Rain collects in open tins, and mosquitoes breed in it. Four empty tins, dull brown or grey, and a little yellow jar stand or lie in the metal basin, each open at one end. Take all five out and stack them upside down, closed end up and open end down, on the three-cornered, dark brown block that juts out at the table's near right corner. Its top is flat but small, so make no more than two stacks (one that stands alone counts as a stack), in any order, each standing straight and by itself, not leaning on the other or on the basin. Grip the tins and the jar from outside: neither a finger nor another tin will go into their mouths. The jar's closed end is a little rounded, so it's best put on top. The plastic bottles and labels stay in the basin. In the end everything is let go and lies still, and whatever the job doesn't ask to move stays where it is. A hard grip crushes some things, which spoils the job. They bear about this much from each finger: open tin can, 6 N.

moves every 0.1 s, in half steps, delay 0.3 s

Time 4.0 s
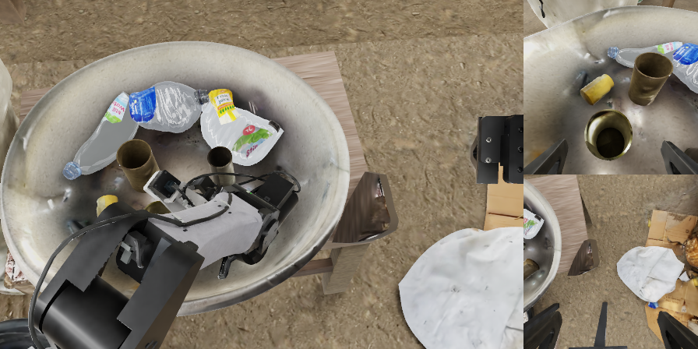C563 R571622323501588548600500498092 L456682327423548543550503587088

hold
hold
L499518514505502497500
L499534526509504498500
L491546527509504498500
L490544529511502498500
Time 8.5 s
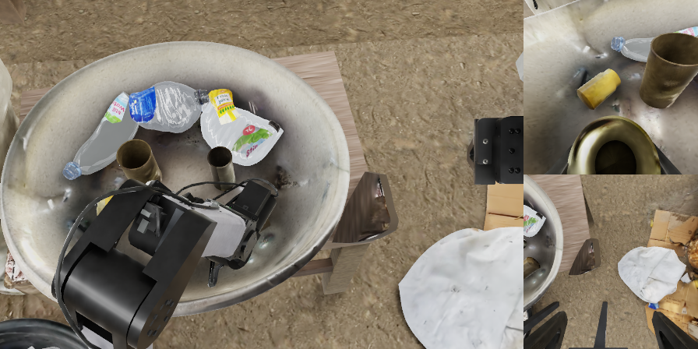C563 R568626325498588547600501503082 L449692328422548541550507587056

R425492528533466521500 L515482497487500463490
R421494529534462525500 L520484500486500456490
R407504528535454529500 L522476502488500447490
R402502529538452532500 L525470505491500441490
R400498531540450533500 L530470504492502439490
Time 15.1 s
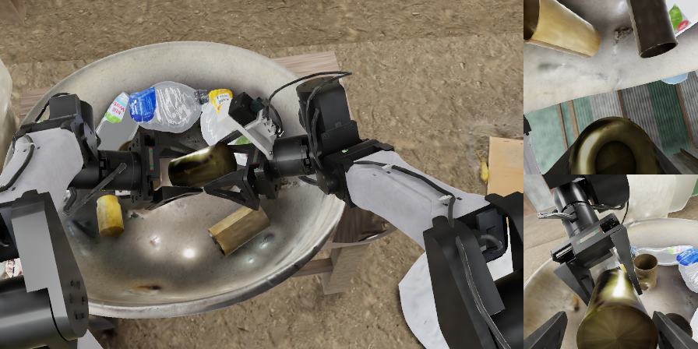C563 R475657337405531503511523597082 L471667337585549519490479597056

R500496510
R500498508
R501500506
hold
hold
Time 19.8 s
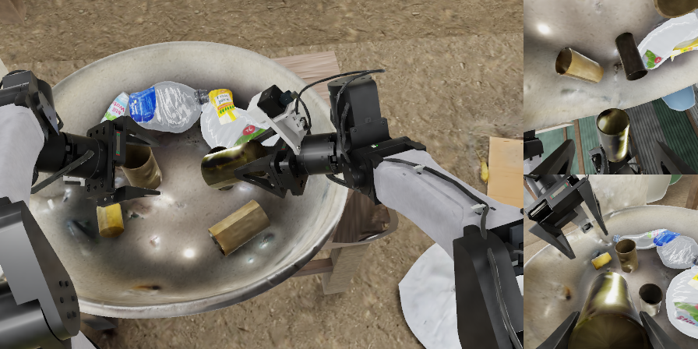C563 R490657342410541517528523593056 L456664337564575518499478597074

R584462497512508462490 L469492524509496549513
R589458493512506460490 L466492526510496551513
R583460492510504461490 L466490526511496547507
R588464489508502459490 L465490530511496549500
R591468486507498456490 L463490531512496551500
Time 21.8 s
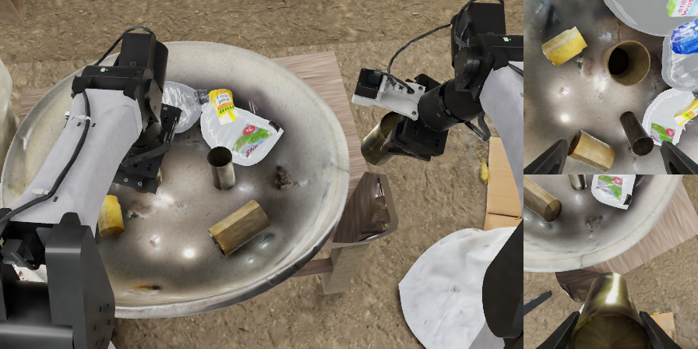C563 R544663354463591520527490596056 L451670346481596520526486596087

R507558485485472483490 L458500528512492553500
R495558483487474485490 L458502526511492555500
R493550482488478489490 L463500523510494551500
R487550485487480491490 L463506521509494555500
R481548484487482493490 L462508519508494561500
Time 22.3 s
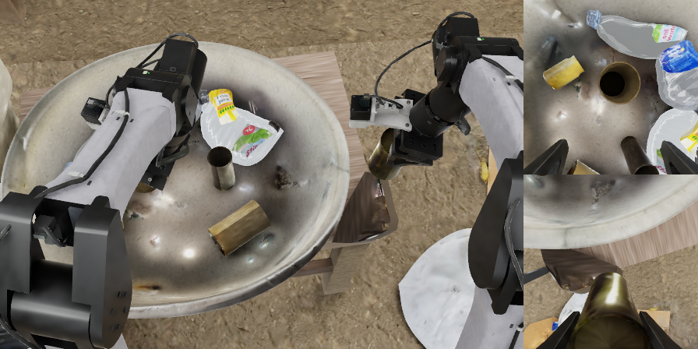C563 R546678355471595508512495599056 L450672350458588523531490595087

R485532483489484494490 L461512521509494565500
R492518480489486494490 L463514521511494569500
R500506478491490494490 L465518524512496564500
R504502478491492494490 L466520526511498557500
R504502478491492494490 L469512520511498547500
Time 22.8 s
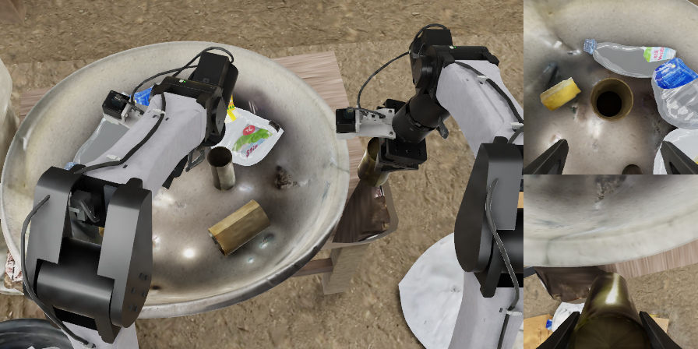C563 R542686356472596504505498600056 L449676354437573526534496594087

R505502476491492494490 L467506514509498536500
R502502478491494494490 L468504506506496530500
R502500478491496496490 L469506502503496527500
R500500480490498498490 L467510500501498525500
R499498484492498498490 L468510498499498524500
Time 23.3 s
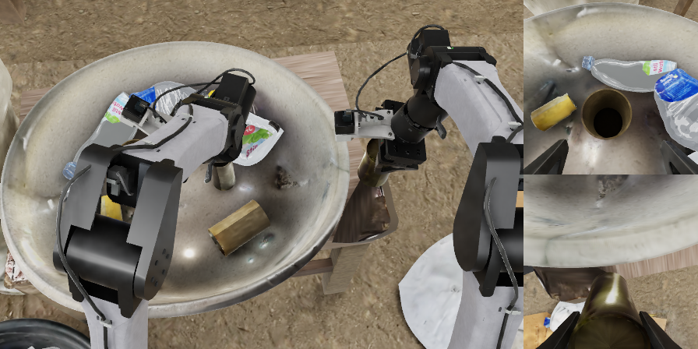C563 R543686356474596503503497600056 L447681356425560529535499594087

R500498490 L468510496499498524500
R500496498 L470508498499498524500
R500496502 L468506496498496522500
R499498504 L470502496498496522500
L472498498498496520500
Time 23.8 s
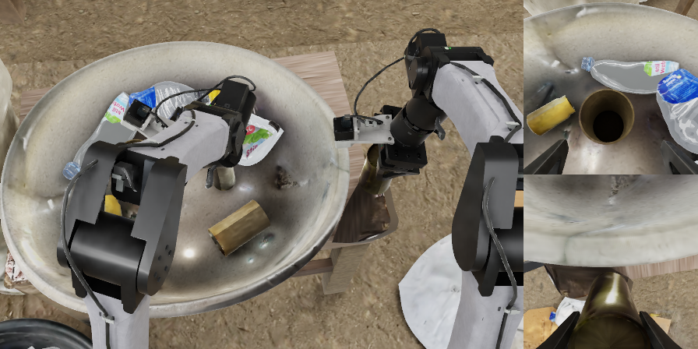C563 R543687353475597498501502600056 L446684356424558529535500594087

L472494498500498520500
L472492498500498520500
L472492498500496520500
L474492497498496518500
L480494498499498514500
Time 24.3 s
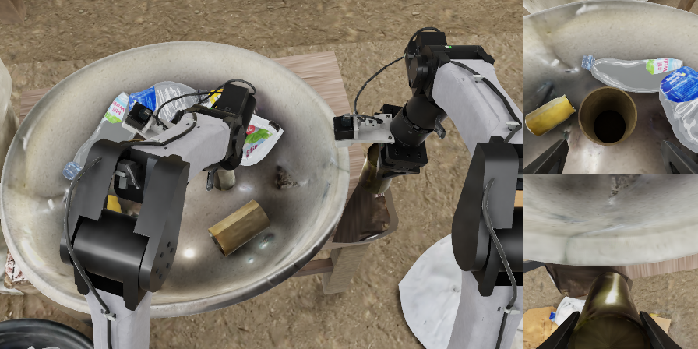C563 R543686353475597499501502600056 L446685356423557529536501593087

L488490500500500510500
L494492501501500506500
L498496500
hold
hold
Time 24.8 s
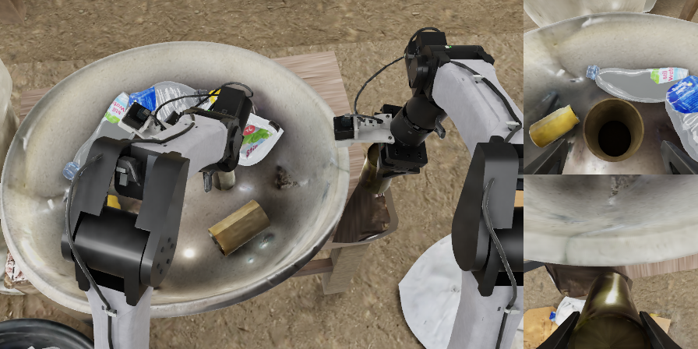C563 R543686353475597499501502600056 L442685356419551527534504594087

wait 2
R497508505504500501490 L496514511506502499500
R496514507505500503490 L489526524510502500500
R495522505 L481538523508502502500
R496526501 L478540520505500503500
R496524501 L481536515
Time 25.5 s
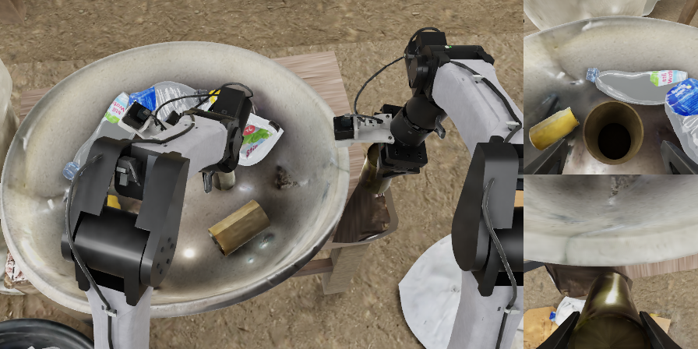C563 R543686354475597499501501600056 L442686356418550529535503594087

R495520503 L485528513504502503500
R495516503 L492518511
R494514501 L492516509502500502500
R494514501 L493516507
R494514499500500502490 L491518502
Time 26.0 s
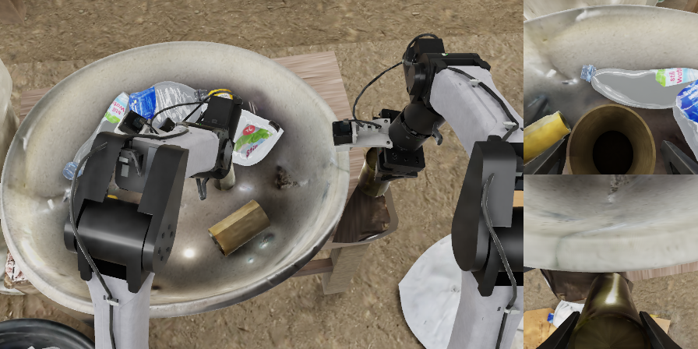C563 R543689353475597500501501600056 L438692358418549529534503594087

R496514499 L489516502500500502500
R496516497 L489516502
R496512497 L491514502
R496510499 L496510501
R498508500 L498506502
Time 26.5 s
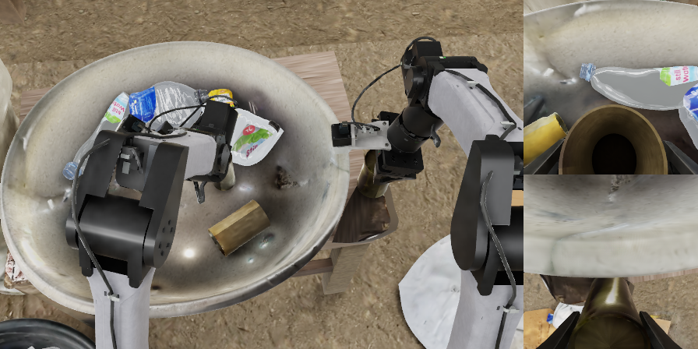C563 R543691353475597499500501600056 L436695358417548528534504594087

R498508500 L500504502
R498508500 L500504502
R498508500 L500502502
R498506500
R498502502
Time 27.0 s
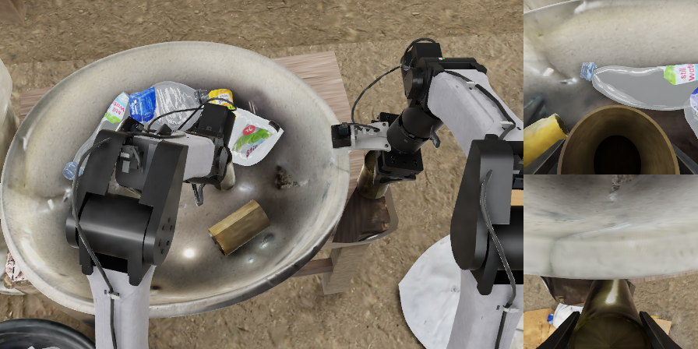C563 R543691353475597499500501600056 L435696358417548528534504594087

hold
hold
hold
hold
hold
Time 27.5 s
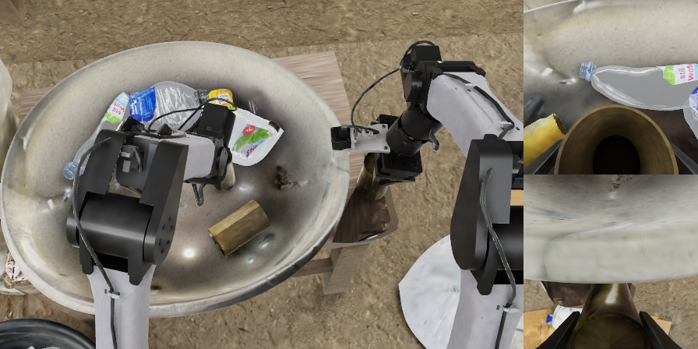C563 R543692353475597500501500600056 L435697358417548528534504594087

hold
hold
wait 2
R500498500500500502527 L500502500500500500473
R500500500500500502527 L500500500500500500473
R500500500500500500523 L500502500500500500486
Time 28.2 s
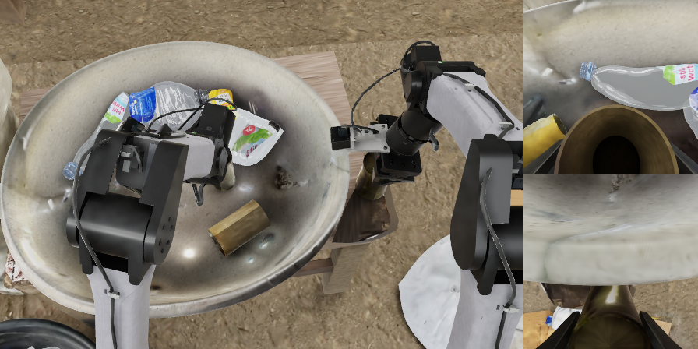C563 R542692353474597500500500600056 L435697358417548528534504594087

hold
hold
hold
L500500500500500500460
L500500500500500500460
L500500500500500500460
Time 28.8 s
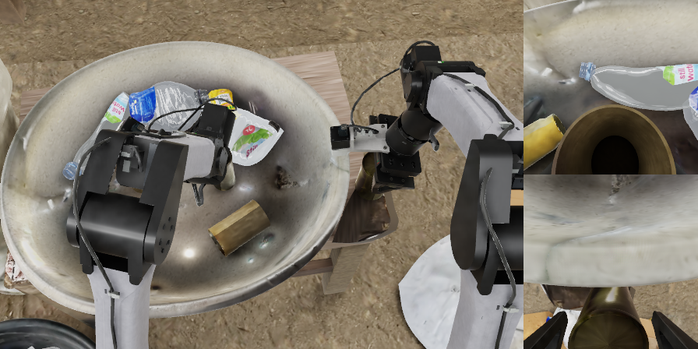C563 R542692353474596500500500600081 L435697358417548528534504594062

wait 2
R504488489496500499500 L501492496496500499490
R506476479490500500500 L500484490492500498490
R506448481491500502500 L505462493492500490490
R504422482491502504500 L511442494494502480490
R494398491496506511500 L516428493495502464490
R486386489496512520500 L523414498504502452490
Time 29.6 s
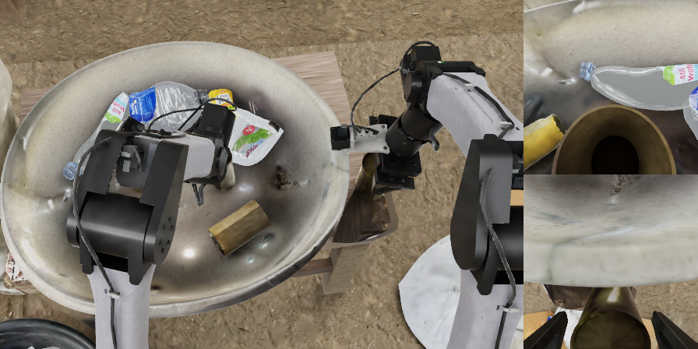C563 R542692352474596498500502600081 L435697358417548528534504594062

R474384476494518531506 L530410504509502443490
R462380468494526540506 L535416507513504437490
R454386464491530545500 L542428504513504435490
R448394465490532549500 L545434501511504433490
R446406465488534551500 L551436500512504431490
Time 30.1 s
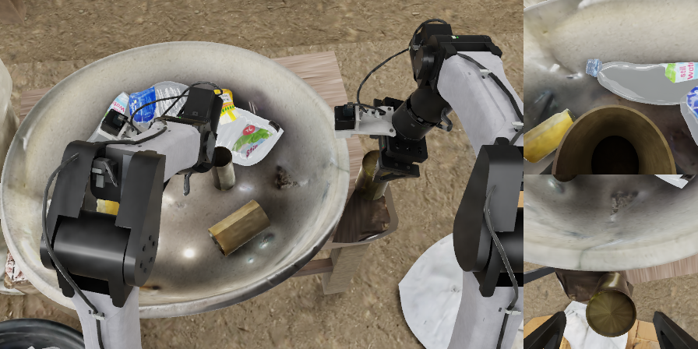C563 R539678352464593498505505600086 L436689355430566526535500594062

R444414462485534552500 L555434501514504431490
R442418462485534552500 L559430502516502430490
R441418470487534553500 L561428502518502430490
R441418478491536553500 L563426502518502428490
R439418488495536554500 L565424503518504428490
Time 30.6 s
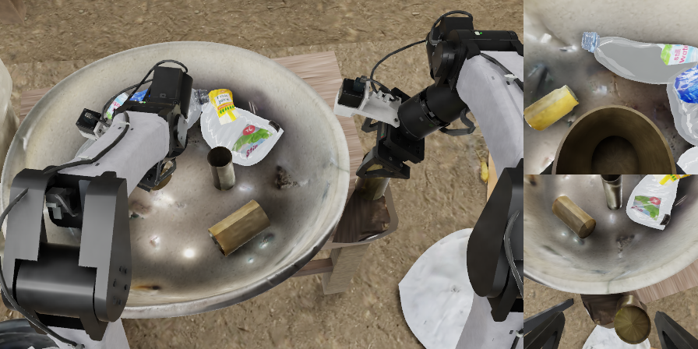C563 R531665347441581501521515597086 L440684352456586526532488594062

R438418494497536555500 L567424503518504428490
R435418499501534555500 L567424501520504429490
R433420499502532553500 L569424500521504427490
R427420496502528553500 L570424498521506427490
R431424496504526550500 L571430490519506426490
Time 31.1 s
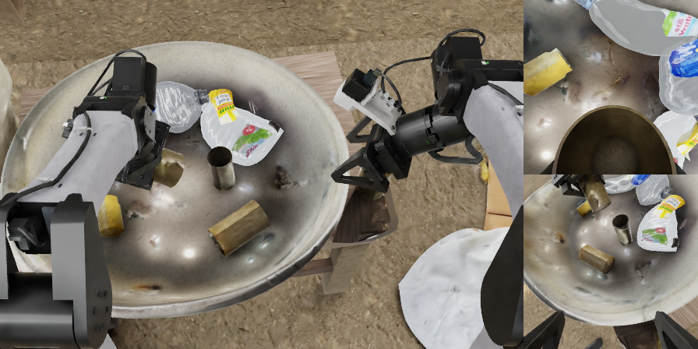C563 R522656341422562510536532588086 L446680350488595529524474594062

R435426497507524548500 L572434486515508427490
R442430503509522545500 L574434486517508426490
R446430505512520543500 L574428488519508426490
R449434510514518542500 L574426488521508427490
R453434511514518540500 L572420496525506425490
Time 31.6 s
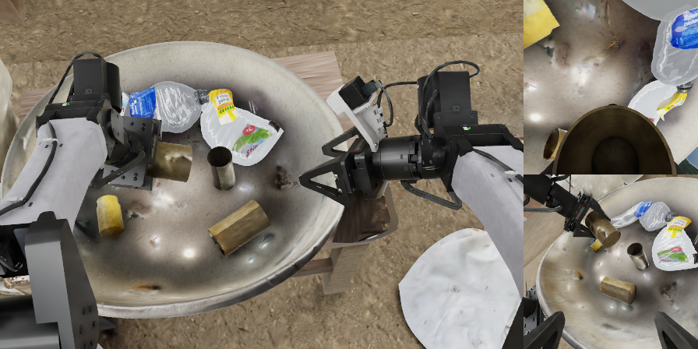C563 R511652336412543521542547578086 L452677348521592532511465593062

R453436511517516538500 L569416502527506426490
R455438511521518537500 L567414501527508426490
R455454511522518533500 L565410503529508426490
R454466513520518531500 L563410502529508426490
R461482521518518524500 L561414500528506432490
